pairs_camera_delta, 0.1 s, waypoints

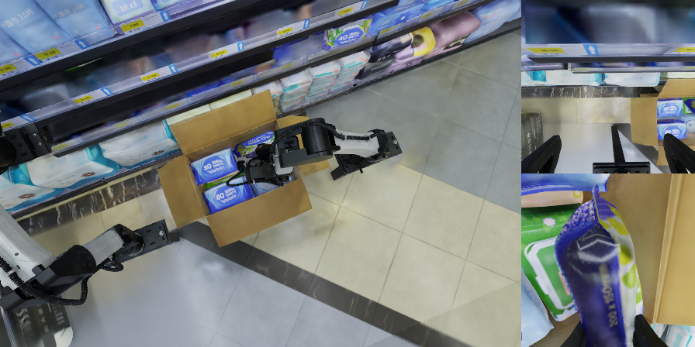R 3 -95 1138, -28 -53 80, -17 -79 -58, 34. L -530 -65 672, -14 -26 96, 93 -35 5, 94. Camera 1251, 0 -18 -98

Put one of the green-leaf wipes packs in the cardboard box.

R: position x=+4 y=-8 z=+18 rotation rx=+1.0 ry=+0.1 rz=+1.2 grip=-10 | L: position x=+0 y=+0 z=+0
